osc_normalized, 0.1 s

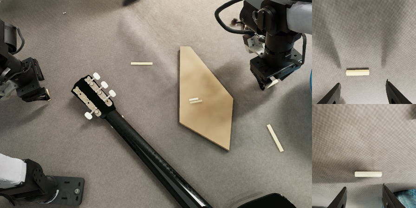R 302 -182 36, -20 -11 -97, 51 -86 -1, 51. L 285 467 34, 3 1 -100, 90 44 3, 65. Camera 8 -6 706, 32 17 -93, 7 -98 -16

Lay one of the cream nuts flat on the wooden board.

[0.000, 0.000, 0.000, 0.000, 0.000, 0.000, -0.12, -0.001, 0.001, -0.006, -0.006, 0.003, 0.000, -0.44]
